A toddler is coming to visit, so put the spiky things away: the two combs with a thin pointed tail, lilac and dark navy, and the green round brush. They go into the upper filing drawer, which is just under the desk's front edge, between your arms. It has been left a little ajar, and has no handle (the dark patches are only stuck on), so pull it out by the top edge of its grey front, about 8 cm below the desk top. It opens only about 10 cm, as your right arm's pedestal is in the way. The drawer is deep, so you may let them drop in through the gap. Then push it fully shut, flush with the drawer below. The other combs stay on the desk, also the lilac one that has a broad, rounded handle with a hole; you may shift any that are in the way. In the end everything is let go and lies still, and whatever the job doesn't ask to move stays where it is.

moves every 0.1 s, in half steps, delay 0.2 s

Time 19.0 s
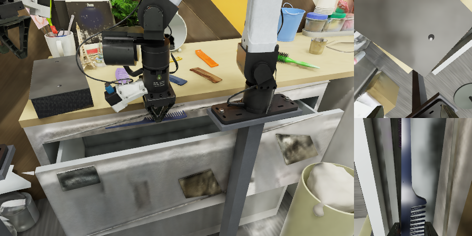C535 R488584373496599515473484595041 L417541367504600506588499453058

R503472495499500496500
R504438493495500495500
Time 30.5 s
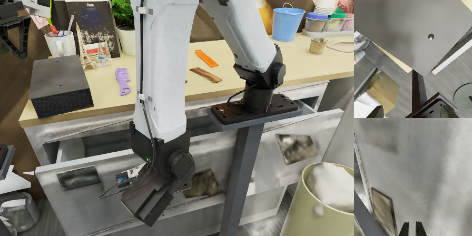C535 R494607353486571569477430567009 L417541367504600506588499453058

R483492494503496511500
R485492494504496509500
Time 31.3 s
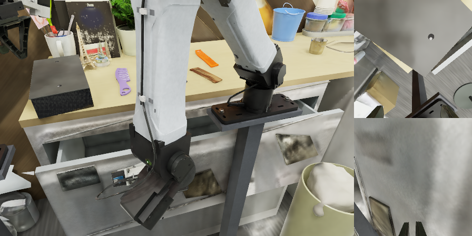C535 R491606353481569570481427566009 L417541367504600506588499453058

R497500514
R493500527
R494498542
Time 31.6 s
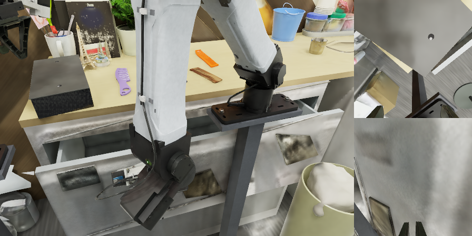C535 R491606352480569570481427566009 L417541367504600506588499453058

R496494557504500493500
R490490574504498493500
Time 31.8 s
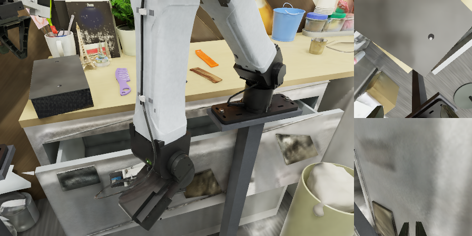C535 R489608354479569569482428567009 L417541367504600506588499453058

R481486584503498495500
R480478606508498494500
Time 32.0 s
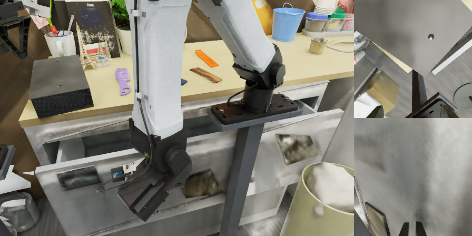C535 R488609357480571568483429569008 L417541367504600506588499453058

R479476625514496493500
R487474616518494492500
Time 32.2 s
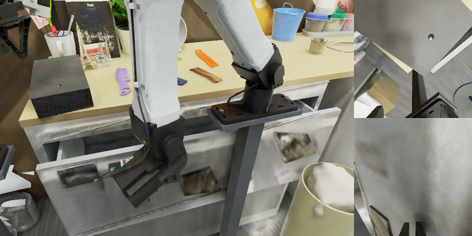C535 R486609362480574565484432572008 L417541367504600506588499453058

R492472599519492490500
R498472574517490490500
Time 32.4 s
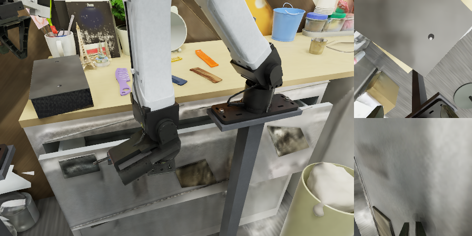C535 R484609370481573565486432572008 L417541367504600506588499453058

R499476555513492491500
R498478549510494492500
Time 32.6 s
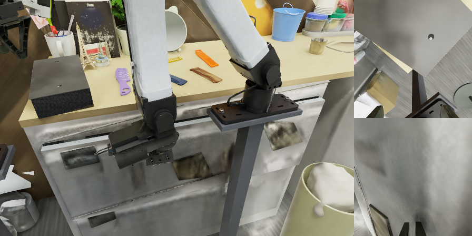C535 R483608376481572567483430570008 L417541367504600506588499453058

R498478549510496494500
R495478552509500496500
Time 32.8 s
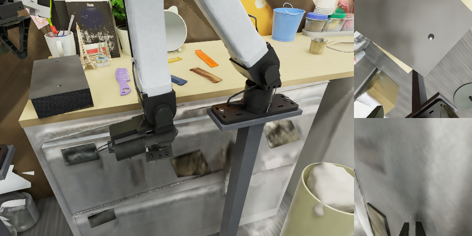C535 R482608378481572567480430569008 L417541367504600506588499453058

R495476552509500498500
R500476543509500498500
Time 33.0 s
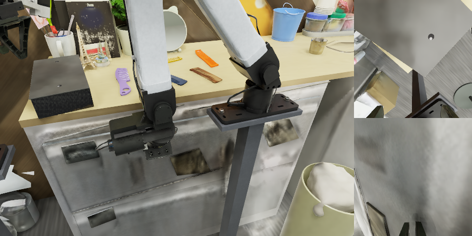C535 R482608380481572567480430569008 L417541367504600506588499453058

R500476541510502500500
R500474541514504501500
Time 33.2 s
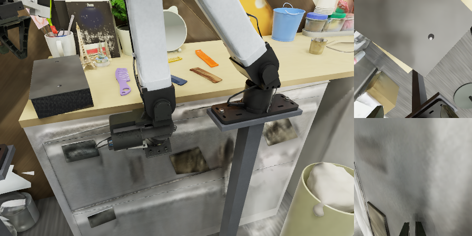C535 R482608380481574565477432570008 L417541367504600506588499453058

R502474542516506504500
R502472542516506504500
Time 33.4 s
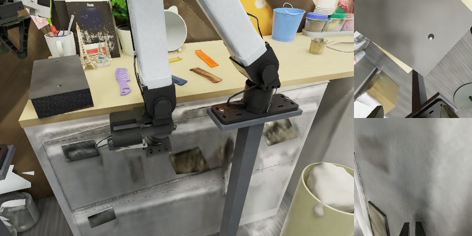C535 R481608380480574564476433570008 L417541367504600506588499453058

R502472542516508504500
R502472542516508504500
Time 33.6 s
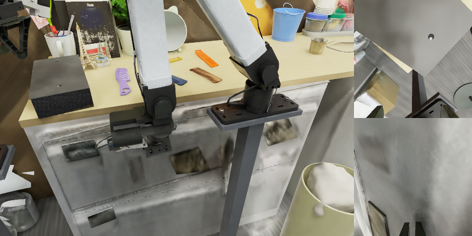C535 R481608380480574564476433570008 L417541367504600506588499453058

R502472542515508506500
R508470516510508502500
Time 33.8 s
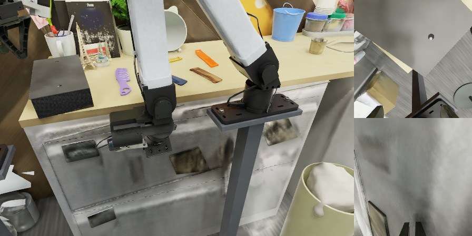C535 R481608380480574564476433570008 L417541367504600506588499453058

R516466492506508501500
R519458457496508501518
R511456424484506506518
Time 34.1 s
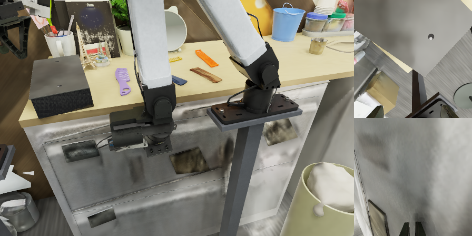C535 R484607381484574566474433569008 L417541367504600506588499453058

R494432410471506509540
R489414413463510509540
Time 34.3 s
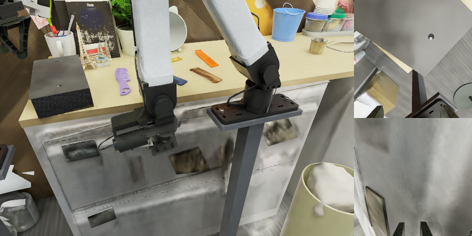C535 R487603376486573567471432568025 L417541367504600506588499453058

R485416428463510507540
R484432440468508506531
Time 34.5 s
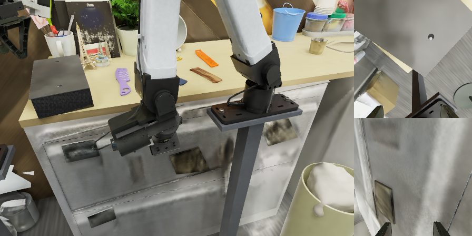C535 R487596370487577563472436572061 L417541367504600506588499453058

R493464461477506502518
R498486477483504502505
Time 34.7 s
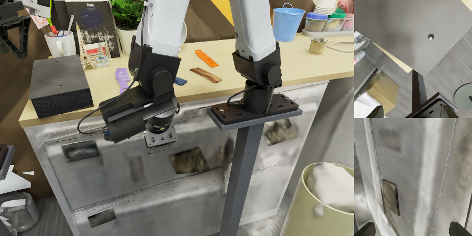C535 R485589366486580558475441576087 L417541367504600506588499453058

R501496486488502499500
R501496488490502500500
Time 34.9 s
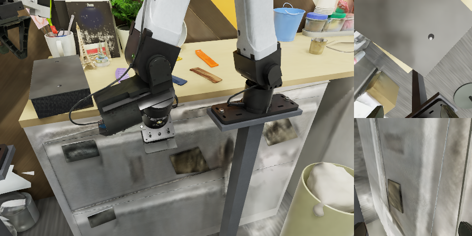C535 R485588365486582555476443578092 L417541367504600506588499453058

R500494490490502500500
R500494490492502500500
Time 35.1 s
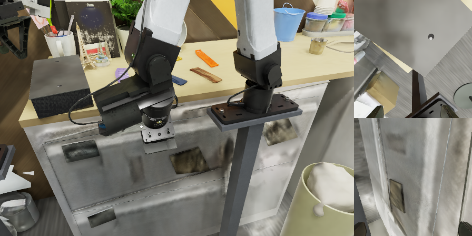C535 R485588364486582555476444579092 L417541367504600506588499453058

R498496491494500500500
R497498495
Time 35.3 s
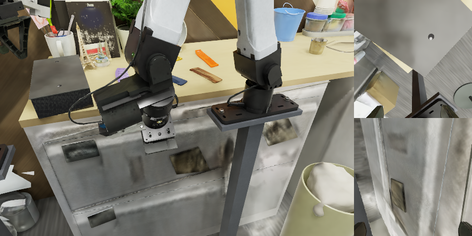C535 R485588364487584553476445580092 L417541367504600506588499453058

hold
hold
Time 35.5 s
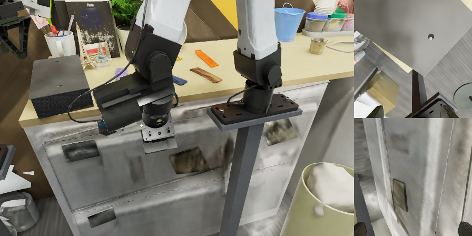C535 R486588363487584552476446581092 L417541367504600506588499453058

hold
hold
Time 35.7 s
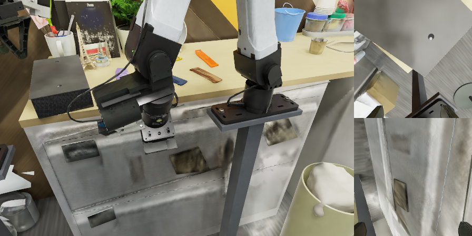C535 R485588363487584552476447581092 L417541367504600506588499453058

hold
hold
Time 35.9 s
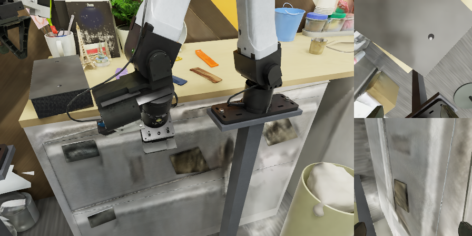C535 R485587363487585552476447581092 L417541367504600506588499453058

hold
hold
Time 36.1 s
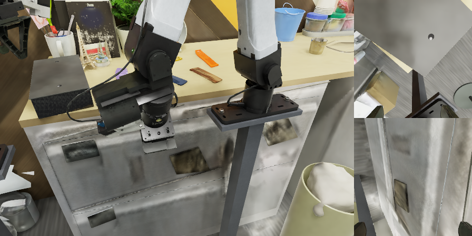C535 R485587363487585552476447581092 L417541367504600506588499453058

hold
hold
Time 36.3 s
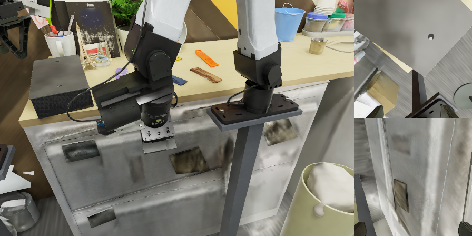C535 R485587363487585552476447581092 L417541367504600506588499453058

hold
hold
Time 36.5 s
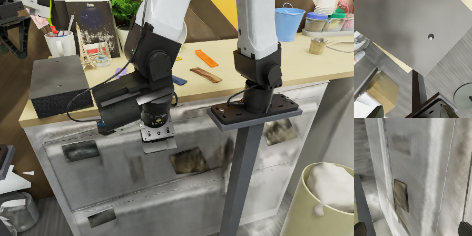C535 R485587363487585552476447581092 L417541367504600506588499453058

hold
hold
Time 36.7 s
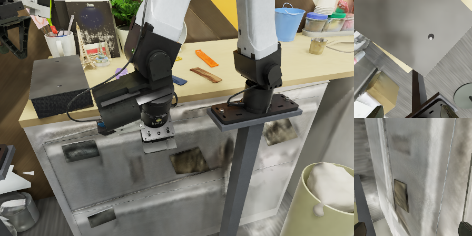C535 R485587363487585552476447581092 L417541367504600506588499453058

hold
hold
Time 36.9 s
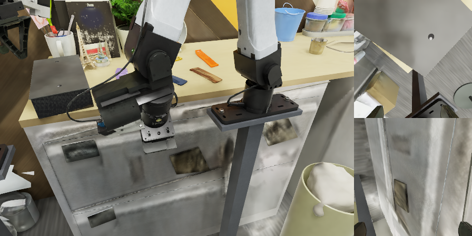C535 R485587363487585552476447581092 L417541367504600506588499453058

done
